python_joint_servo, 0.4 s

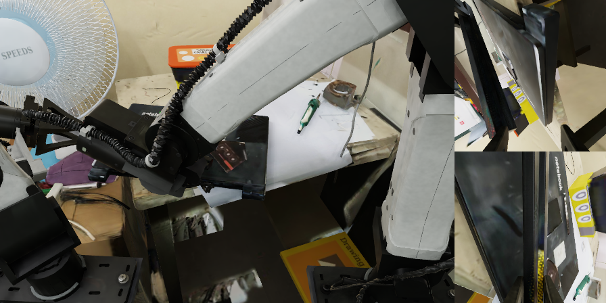R joints 77 102 56 -21 49 -9, 202 93 70, 80 8 -60, 60 -28 75, 19. L joints 46 121 68 -80 55 -113, 265 303 58, 32 -85 -42, 17 49 -86, 47. Camera -196 0 439, 74 1 -67, 3 -100 3
right.servo_j([1.353, 1.781, 0.974, -0.366, 0.861, -0.155])
right.gripper.move(0.019)
left.servo_j([0.795, 2.110, 1.188, -1.389, 0.964, -1.968])
left.gripper.move(0.047)

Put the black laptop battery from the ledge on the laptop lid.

right.servo_j([1.355, 1.827, 0.937, -0.404, 0.890, -0.172])
right.gripper.move(0.032)
left.servo_j([0.795, 2.110, 1.188, -1.386, 0.964, -1.968])
